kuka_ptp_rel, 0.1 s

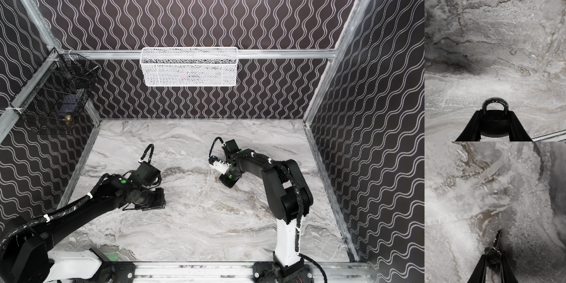R joints 23 112 72 -36 -8 -29, 360 -126 15, 15 22 -96, 79 -61 -1, 16. L joints -34 76 50 -45 5 -38, 224 134 94, 21 -25 -95, 3 -97 26, 32. Camera -121 -66 892, 63 0 -78, 0 -100 0

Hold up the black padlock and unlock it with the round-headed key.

R: PTP_REL {A1 0.01, A2 0.00, A3 -0.20, A4 0.29, A5 0.01, A6 0.01}
R: GRIP(0.0)
L: PTP_REL {A1 0.63, A2 -2.95, A3 -2.27, A4 2.96, A5 2.98, A6 3.76}
L: GRIP(0.0)
